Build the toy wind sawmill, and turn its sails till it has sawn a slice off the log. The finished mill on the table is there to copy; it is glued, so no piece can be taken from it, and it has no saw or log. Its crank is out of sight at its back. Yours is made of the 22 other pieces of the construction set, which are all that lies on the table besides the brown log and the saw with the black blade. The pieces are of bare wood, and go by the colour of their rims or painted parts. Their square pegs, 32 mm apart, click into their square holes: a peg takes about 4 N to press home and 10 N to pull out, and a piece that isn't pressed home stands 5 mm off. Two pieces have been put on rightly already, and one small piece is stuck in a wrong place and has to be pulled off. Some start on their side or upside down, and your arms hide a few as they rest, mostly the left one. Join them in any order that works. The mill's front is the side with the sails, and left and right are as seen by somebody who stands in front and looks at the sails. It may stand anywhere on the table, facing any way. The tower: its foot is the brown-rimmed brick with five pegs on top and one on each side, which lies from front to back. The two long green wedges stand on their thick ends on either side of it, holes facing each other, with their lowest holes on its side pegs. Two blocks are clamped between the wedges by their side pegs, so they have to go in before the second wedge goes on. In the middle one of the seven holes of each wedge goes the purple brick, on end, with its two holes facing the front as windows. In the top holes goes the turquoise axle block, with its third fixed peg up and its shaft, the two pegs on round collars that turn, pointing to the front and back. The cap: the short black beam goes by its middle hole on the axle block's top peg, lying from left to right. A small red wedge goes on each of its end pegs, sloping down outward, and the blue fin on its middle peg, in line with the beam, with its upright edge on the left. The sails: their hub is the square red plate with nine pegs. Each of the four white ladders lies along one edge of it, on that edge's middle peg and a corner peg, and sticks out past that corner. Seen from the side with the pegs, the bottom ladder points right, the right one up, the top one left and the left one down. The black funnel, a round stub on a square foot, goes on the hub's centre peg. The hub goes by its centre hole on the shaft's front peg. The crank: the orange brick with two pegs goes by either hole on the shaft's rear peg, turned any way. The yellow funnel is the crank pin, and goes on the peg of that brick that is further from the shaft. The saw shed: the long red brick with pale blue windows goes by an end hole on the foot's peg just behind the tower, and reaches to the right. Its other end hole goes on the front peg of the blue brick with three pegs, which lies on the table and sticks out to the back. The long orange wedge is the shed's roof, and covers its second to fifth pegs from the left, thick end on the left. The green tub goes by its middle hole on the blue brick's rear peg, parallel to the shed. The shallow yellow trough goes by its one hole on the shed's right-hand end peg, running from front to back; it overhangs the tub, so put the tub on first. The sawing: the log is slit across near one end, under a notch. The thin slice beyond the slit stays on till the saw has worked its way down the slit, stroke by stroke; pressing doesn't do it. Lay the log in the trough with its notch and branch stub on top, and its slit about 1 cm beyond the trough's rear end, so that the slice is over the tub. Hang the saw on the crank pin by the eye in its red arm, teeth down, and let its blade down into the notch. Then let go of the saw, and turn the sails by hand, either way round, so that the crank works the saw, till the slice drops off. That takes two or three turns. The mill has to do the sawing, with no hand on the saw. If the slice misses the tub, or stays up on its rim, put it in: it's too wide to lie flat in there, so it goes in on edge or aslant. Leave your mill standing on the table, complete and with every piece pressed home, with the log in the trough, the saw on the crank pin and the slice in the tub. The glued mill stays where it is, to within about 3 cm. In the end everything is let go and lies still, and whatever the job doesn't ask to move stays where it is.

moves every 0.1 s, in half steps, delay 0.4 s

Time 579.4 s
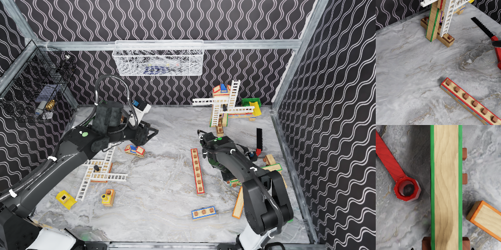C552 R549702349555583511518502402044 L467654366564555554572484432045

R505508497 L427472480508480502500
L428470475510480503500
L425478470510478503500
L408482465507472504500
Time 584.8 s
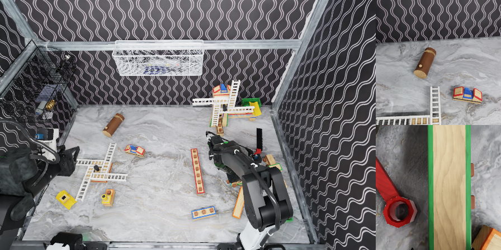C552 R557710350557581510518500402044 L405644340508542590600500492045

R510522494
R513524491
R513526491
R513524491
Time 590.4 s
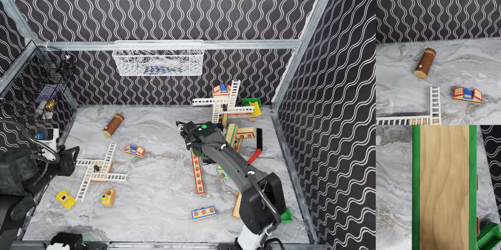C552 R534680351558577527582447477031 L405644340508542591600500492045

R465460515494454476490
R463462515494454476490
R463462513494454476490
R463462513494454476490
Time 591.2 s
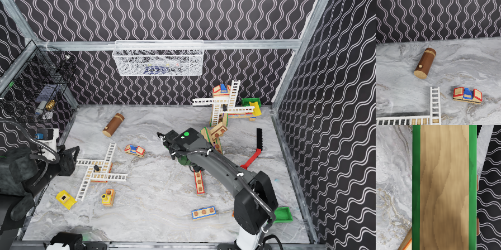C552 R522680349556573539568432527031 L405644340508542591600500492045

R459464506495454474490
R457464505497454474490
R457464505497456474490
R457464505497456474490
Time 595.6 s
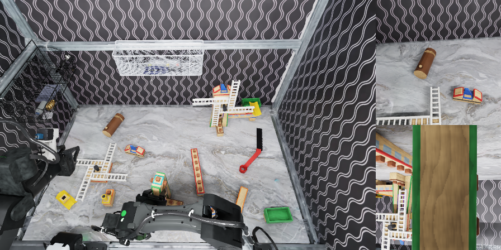C552 R476688322519555581402502522031 L405644340508542591600500492045

R498484501506498500490
R498488501
R499490502
R500492500
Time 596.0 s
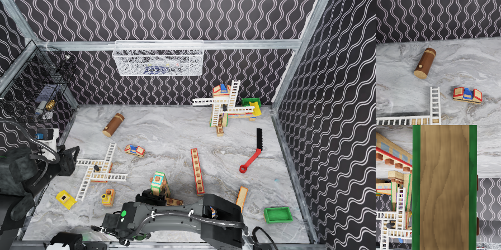C552 R475687322518553583402502521031 L405644340508542591600500492045

R500492500
R498494499
R498496499
hold
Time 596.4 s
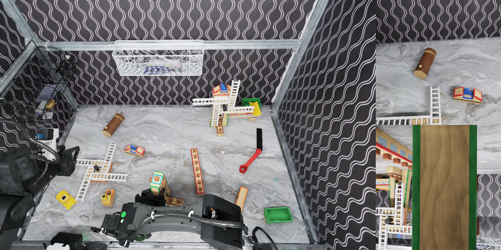C552 R475687322518551584402502520031 L405644340508542591600500492045

hold
hold
R500506500
R501512502
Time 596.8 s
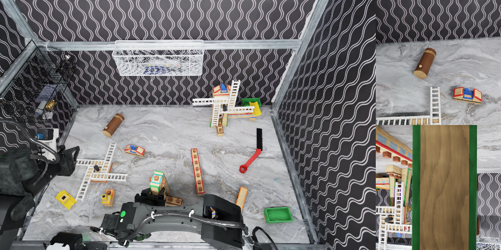C552 R475686322518551584402502520031 L405644340508542591600500492045

R503518503
R503524503
R505524503
R505524503
R503524503
R503524503
R503524503
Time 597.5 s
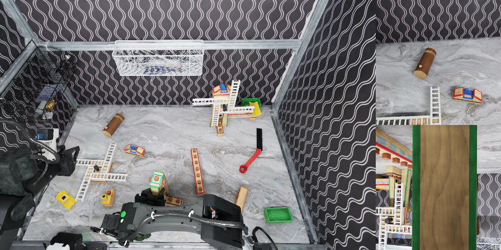C552 R475686323518551584402502520031 L405644340508542591600500492045

R503524503
R505522503
R505520503
R505518503
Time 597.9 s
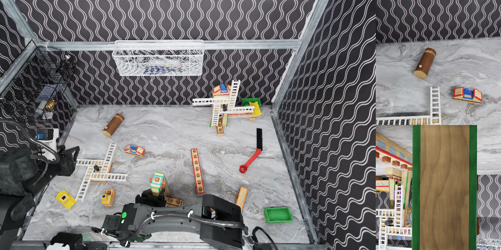C552 R475688322517551584402501520031 L405644340508542591600500492045

R505516503
R505516503
R503514503
R501508502
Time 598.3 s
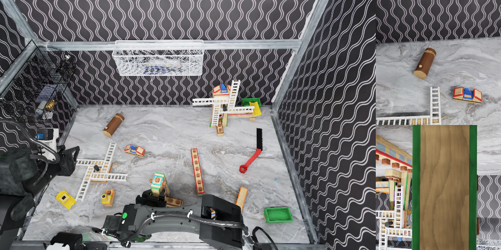C552 R475689322517551584402501520031 L405644340508542591600500492045

R499506502
R500506500
R500506500
R500506500
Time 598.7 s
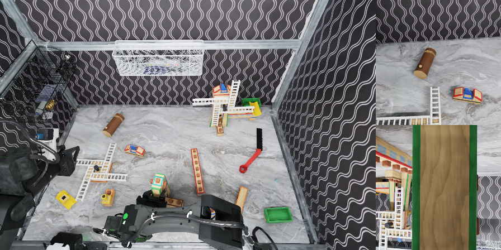C552 R475690322517551584402501519031 L405644340508542591600500492045

R500506500
R501506498
R501506498
R501506498
R501506498
R501506498
R501504498
R501502498
hold
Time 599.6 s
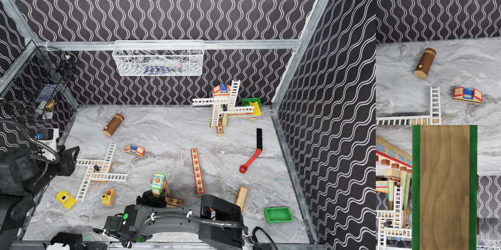C552 R475690323517551585402502519031 L405644340508542591600500492045

hold
R500502500498500499515
R501502498498500499515
R501502498498500499514
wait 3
R501498496
R500496494
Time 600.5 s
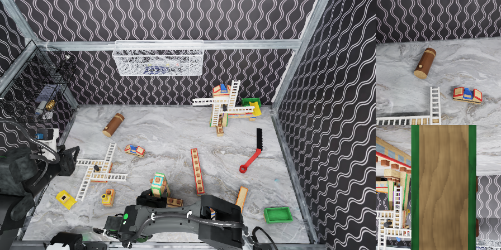C552 R475690323517550585402501519045 L405644340508542591600500492045

R501494490
R499492487
R499490487
R494488484
R493488481
R493490480
R493490480
R496490478
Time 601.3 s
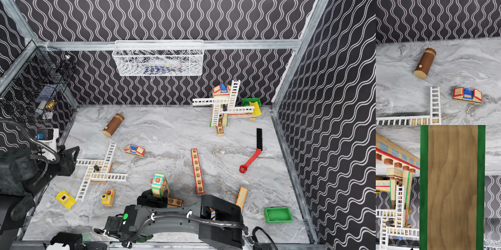C552 R476690322518550584402502520045 L405644340508542591600500492045

R494490478
R496488476
R494488476
R496486476
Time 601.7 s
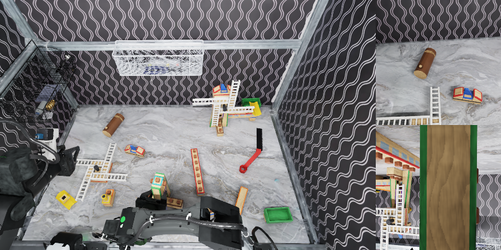C552 R475689321518550585402502520045 L405644340508542591600500492045

R498486477
R500486475499502498500
R498486475
R497488474
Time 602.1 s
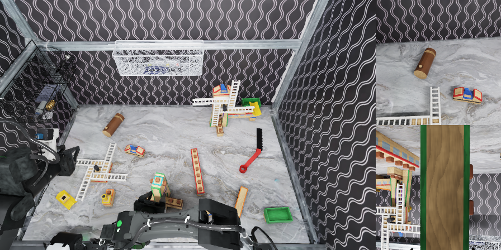C552 R474687318517550585402501519045 L405644340508542591600500492045

R498488477
R498488477
R497488479
R497490481
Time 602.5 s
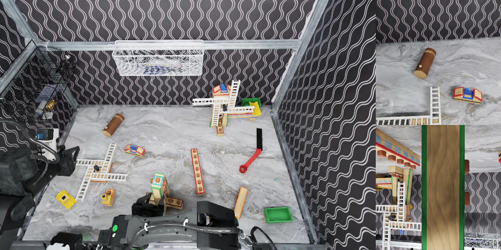C552 R474685315517550585402501520045 L405644340508542591600500492045

R500494485
R503494490
R505496491
R504496493
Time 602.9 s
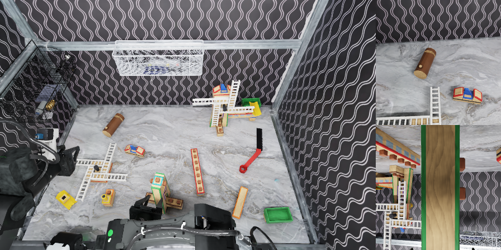C552 R473684312518550585402501520045 L405644340508542591600500492045

R504496493
R504496493
R505496495
R509496498
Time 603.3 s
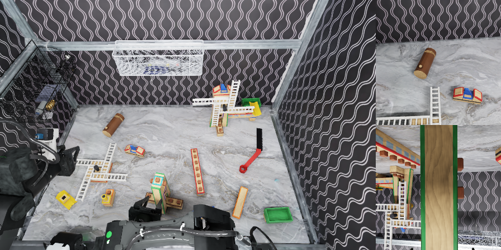C552 R472684312518551584402500520045 L405644340508542591600500492045

R510496501500500494500
R512494501502500494500
R512494501502500494500
R512494501502498494500
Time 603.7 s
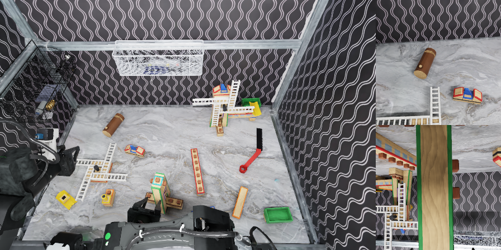C552 R471684311517551584402499520045 L405644340508542591600500492045

R510494501500498492500
R510492501496502501500
R510488503494506509500
R507484504487510519500
R505476505483514531500
R497466505478516544500
R490460508477520554500
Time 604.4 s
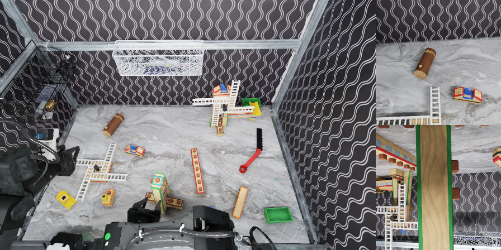C552 R471684310517552584402499520045 L405644340508542591600500492045

R478458506475520562500
R467462506476520568500
R457462505475518572500
R447458506475518576500
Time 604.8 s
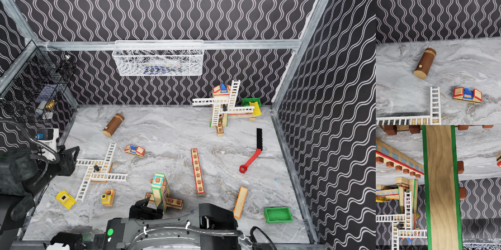C552 R473683310518558580403496524045 L405644340508542591600500492045

R434450507478516583500
R426444507479516587500
R423436508480514590500
R420428512481514592500
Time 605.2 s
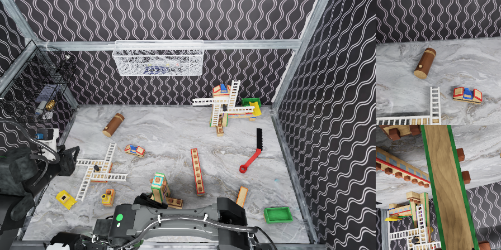C552 R476677310515570570408483536045 L405644340508542591600500492045

R420418514483512593500
R419408516485512595500
R419396518485512595500
R421388518486510598500
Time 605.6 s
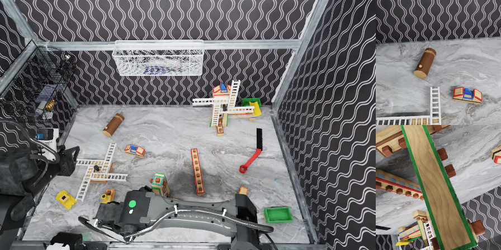C552 R475672311503579561417468546045 L405644340508542591600500492045

R424376521488510598500
R428368522493508597500
R431356525494508598500
R437346527496508600500
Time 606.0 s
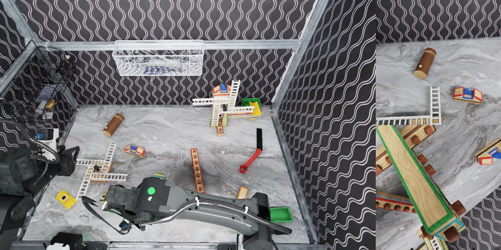C552 R474666311489583555429455554045 L405644340508542591600500492045

R438370523500506585500
R445360527504506586500
R453348529505508588500
R452362531505508580500
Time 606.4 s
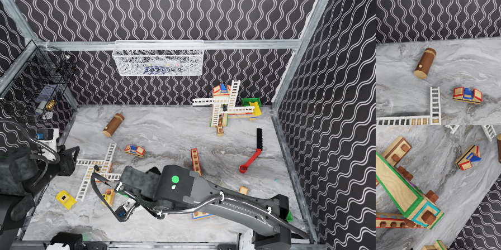C552 R472654313469581549447442562045 L405644340508542591600500492045

R468342535510512586500
R461362529511508575500
R474348536512510580500
R491340549515520583500
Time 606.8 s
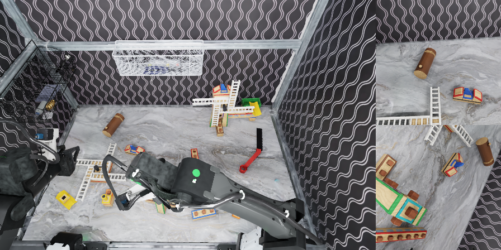C552 R473645314456576548462436567045 L405644340508542591600500492045

R488352546515518576500
R503346552519524577500
R508364562521530568500
R520382580521542560500
